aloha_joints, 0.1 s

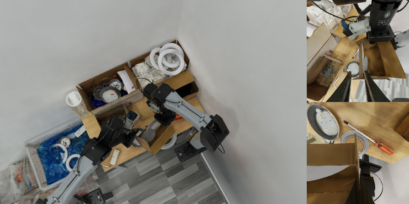R joints 22 82 69 -92 -8 -1, 150 -223 152, -30 3 -95, 35 -93 -14, 2. L joints -60 87 79 -39 12 -2, 177 -71 229, 15 -67 -72, -91 -38 17, 31. Camera -43 -59 1278, 27 -13 -96, -45 -89 -1
[-1.053, 1.520, 1.375, -0.686, 0.208, -0.032, 0.33, 0.384, 1.434, 1.207, -1.614, -0.141, -0.015, 0.02]

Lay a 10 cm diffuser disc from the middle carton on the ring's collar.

[-1.055, 1.530, 1.384, -0.692, 0.214, -0.032, 0.31, 0.384, 1.432, 1.203, -1.617, -0.139, -0.017, 0.00]
